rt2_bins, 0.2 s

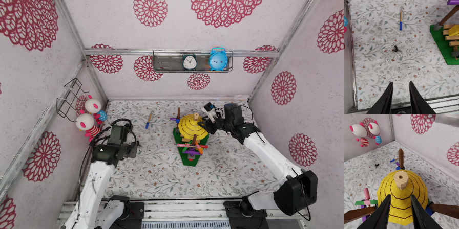R 371 -92 256, 53 65 -54, 77 -64 -2, 40. L 246 271 207, 49 -7 -87, -16 -99 -1, 33. Camera -93 83 909, 62 -3 -79, -2 -100 2

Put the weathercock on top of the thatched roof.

0 128 128 128 128 128 128 142 128 128 128 128 128 128 161
